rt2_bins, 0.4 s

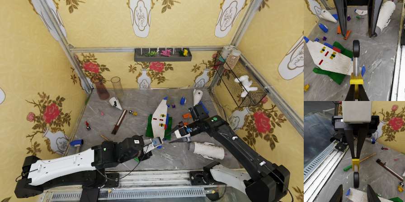R 138 -76 266, -21 91 -35, 90 32 29, 36. L 119 8 241, 44 -68 -59, -90 -32 -30, 5. Camera -109 17 849, 64 -1 -77, -2 -100 0

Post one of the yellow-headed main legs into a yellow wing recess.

0 125 148 121 125 126 128 160 127 128 129 128 127 129 255
